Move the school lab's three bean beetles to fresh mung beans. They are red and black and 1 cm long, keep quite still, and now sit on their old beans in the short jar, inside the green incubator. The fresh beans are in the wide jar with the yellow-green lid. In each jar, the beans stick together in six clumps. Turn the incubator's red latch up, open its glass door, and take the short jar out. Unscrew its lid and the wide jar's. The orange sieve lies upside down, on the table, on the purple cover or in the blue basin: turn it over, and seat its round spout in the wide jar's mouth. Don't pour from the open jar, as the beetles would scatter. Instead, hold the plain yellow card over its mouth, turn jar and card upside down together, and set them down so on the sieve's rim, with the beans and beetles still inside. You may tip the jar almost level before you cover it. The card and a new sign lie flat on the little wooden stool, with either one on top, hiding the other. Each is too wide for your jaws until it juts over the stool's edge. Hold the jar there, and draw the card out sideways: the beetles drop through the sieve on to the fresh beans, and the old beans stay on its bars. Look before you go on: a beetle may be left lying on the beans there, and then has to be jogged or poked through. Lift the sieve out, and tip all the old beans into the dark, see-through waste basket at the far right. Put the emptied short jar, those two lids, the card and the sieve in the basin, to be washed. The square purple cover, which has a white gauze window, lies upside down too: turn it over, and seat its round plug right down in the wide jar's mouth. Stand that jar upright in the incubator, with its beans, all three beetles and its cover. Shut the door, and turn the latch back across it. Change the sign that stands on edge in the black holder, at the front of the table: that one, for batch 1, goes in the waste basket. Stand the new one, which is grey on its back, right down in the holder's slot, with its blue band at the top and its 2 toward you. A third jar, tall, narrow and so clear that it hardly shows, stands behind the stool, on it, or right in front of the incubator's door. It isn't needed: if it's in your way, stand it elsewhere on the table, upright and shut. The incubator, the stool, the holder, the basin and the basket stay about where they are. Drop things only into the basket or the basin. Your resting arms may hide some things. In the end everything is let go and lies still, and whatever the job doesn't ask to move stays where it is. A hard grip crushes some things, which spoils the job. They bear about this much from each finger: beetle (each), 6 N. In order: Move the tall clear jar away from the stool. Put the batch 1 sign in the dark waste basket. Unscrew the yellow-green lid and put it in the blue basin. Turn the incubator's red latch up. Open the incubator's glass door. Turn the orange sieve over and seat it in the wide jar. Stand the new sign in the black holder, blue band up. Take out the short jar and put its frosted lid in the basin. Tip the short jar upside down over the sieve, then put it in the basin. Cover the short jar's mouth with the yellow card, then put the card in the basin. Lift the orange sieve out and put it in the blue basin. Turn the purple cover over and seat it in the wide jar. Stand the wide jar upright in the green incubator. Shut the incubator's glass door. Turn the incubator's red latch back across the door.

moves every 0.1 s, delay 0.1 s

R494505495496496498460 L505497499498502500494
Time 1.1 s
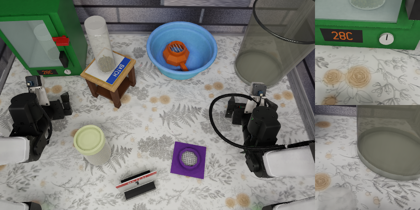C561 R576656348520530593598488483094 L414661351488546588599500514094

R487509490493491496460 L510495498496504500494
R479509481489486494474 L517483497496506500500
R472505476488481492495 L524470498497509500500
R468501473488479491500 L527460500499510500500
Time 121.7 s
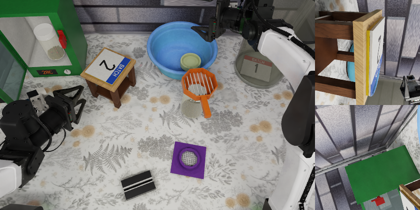C561 R528613397421527555507593464087 L447639339545525586510403523050

L500495502
L500495502
L500495502
L500496502
hold
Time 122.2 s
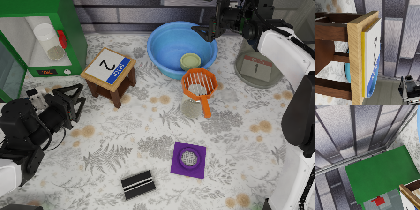C561 R528613397421527555507593464087 L447637340545524586510403522050

hold
L500502499
hold
hold
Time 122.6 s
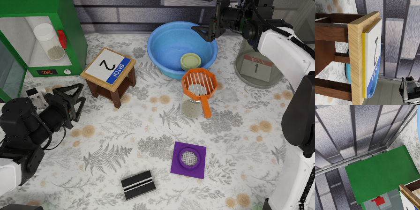C561 R528613397421527555507593464087 L447638340545525586511403523050

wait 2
L504495507508500498500
L508492514514499495500
L514500524516499494500
L516508529514498493500
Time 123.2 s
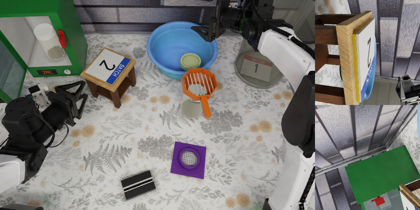C561 R528613397421527555507593464087 L449638343546520587510402517050

L514504528514498493500
L514496532512498494500
L515488536510498495500
L515491535506498496500
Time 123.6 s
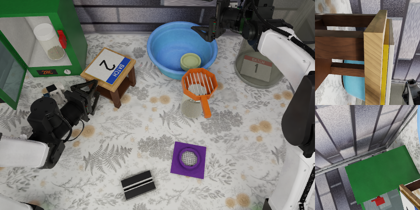C561 R528613397421527555507593464087 L455645352546514588508401512050

L515502532502499497500
L514513530
L509530520494499499500
L505542509490499500500
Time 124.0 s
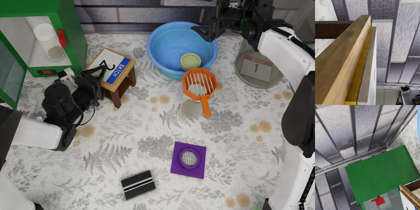C561 R528613397421527555507593464087 L461644363547510588506400508050

L500541500489499501500
L499530498492499500500
L498528496492500500500
L493527486492500500500
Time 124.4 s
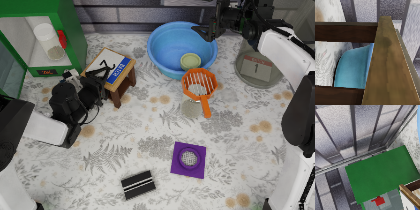C561 R528613397421527555507593464087 L462648365546512588506401510050

L488527476491501500500
L484527467491501500500
L482527462490501501500
L483528466489501501500
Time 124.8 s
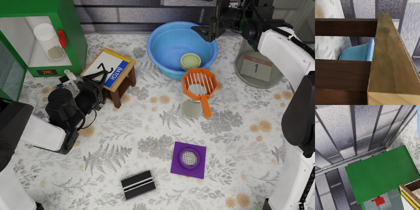C561 R528613397421527555507593464087 L460648360546510588505401509050

L486528471489501502500
L491527480489501502500
L494526486488501502500
L497508493493501501500
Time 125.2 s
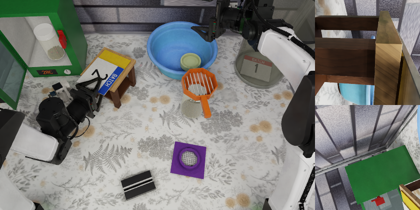C561 R528613397421527555507593464087 L457648354546511588506401509050

L498491498498501500500
L498486499501501500500
L499482501
L497488495505501503500
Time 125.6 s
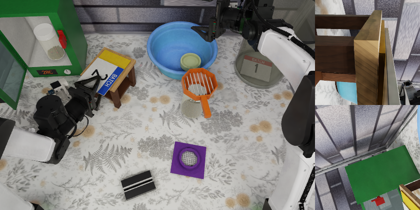C561 R528613397421527555507593464087 L457645354546511588506401509050

L494492488507502507500
L492497483508502510500
L490498480508502510500
L492495482509502509500
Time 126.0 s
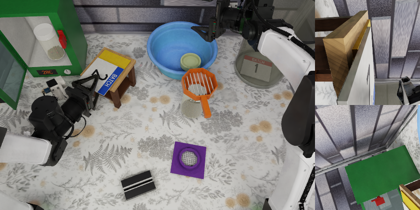C561 R528613397421527555507593464087 L456642352546509588512401504050

L493494484508502508500
L494495486507502507500
L495496488506502505500
L495498488505501504500
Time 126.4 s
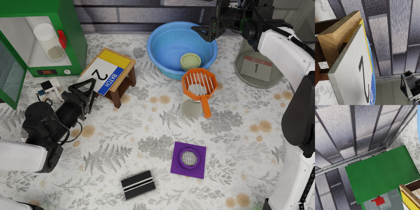C561 R528613397421527555507593464087 L454641348546507588520402497050

L494501488503501504500
L493501489503500503500
L495499492502500502500
L497501493
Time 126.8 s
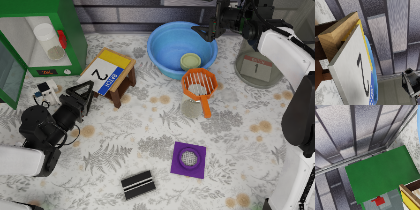C561 R528613397421527555507593464087 L452640346546506589523403495050

L498501494
L498503494
L498503495
L498503495
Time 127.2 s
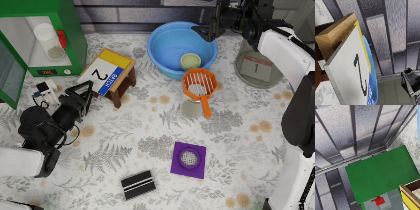C561 R528613397421527555507593464087 L452640346546506589524403494050

L498502496
L499500497
L500498499
L500498499
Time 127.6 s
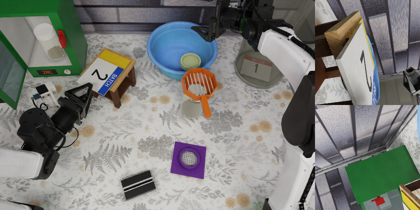C561 R528613397421527555507593464087 L452641345546507589524403495050

hold
hold
hold
hold
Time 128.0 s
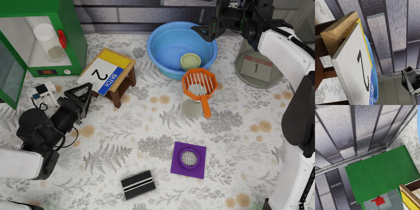C561 R528613397421527555507593464087 L452640345546506588524403494050

L500502501499500496480
L500503501498500493480
L499504502496500489488
L499508502494500486500
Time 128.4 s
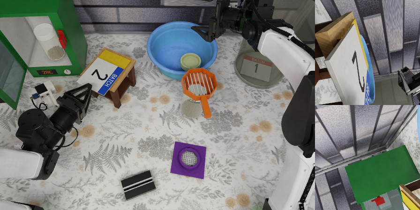C561 R528613397421527555507593464087 L452639345547503588521403492031

L499509503494500485500
L499510503493500484500
L500508505495500486500
L500505507496500488500
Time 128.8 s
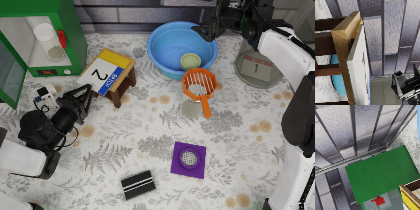C561 R528613397421527555507593464087 L451641345547502588509400497031

L501503509497499490500
L503501510498500493500
L504500511499500496500
L504502509
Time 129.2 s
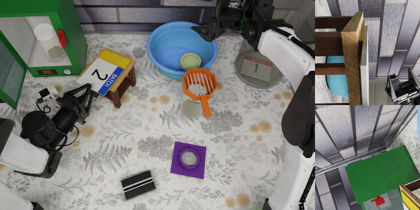C561 R528613397421527555507593464087 L451642347547500588501400499031

L503504507
L502506505
L502507505
L502507505
L502506505
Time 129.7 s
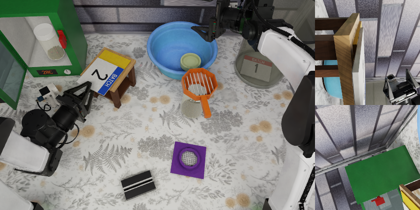C561 R528613397421527555507593464087 L451641348547499588501400498031

L502505504
L501502502
L500503501
hold
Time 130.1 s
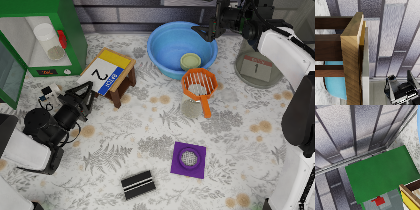C561 R528613397421527555507593464087 L452642348547499588500400500031

hold
hold
hold
hold
R494497497504501499464 L500500500500500501469
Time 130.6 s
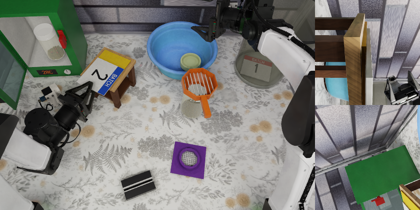C561 R528613397421527555507593464087 L452643349546500589499400500031

R488493494508502498464 L500500500500500501469
R478490485512501497480 L500500500500500501487
R469481479517500496500
R462475474521499496500
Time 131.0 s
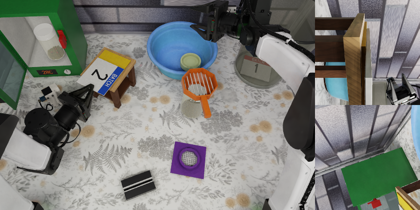C561 R526616394423528557508593465051 L452643349546500589500400500003

R462472473522499495500
R473476482519500496500
R475479483518501496500 L500498500
R474483482518501496500 L500495499499500500498
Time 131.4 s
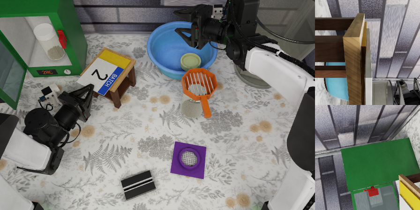C561 R513611385421523557514597480051 L452643349546500589500400500004

R478488483515501497500 L499495499
R474485480516500497500 L497489497498499499498
R472482479517500497500 L495482495499497498498
R477483482515501497500 L494482495500497498498
